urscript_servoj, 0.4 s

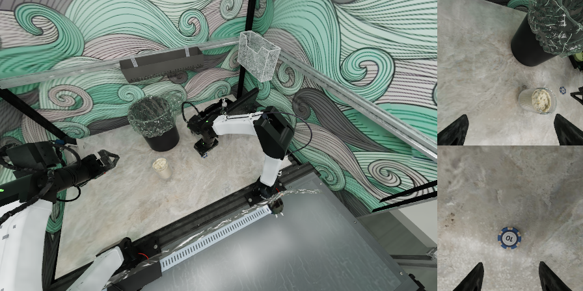R joints 32 99 67 -43 4 12, 314 -119 67, 26 9 -96, 33 -94 0, 62. L joints 3 61 64 -53 19 -9, 287 263 248, 63 -30 -72, -4 -93 36, 94. Camera -119 0 720, 53 -24 -81, -42 -91 0
servoj([0.5513, 1.7247, 1.1771, -0.7555, 0.0647, 0.2160]) # right
rq_move(88) # right
servoj([0.0533, 1.0701, 1.1236, -0.9214, 0.3402, -0.1644]) # left
rq_move(3) # left

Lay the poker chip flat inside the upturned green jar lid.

servoj([0.5504, 1.7974, 1.1158, -0.6244, 0.0637, 0.2145]) # right
rq_move(90) # right
rq_move(1) # left
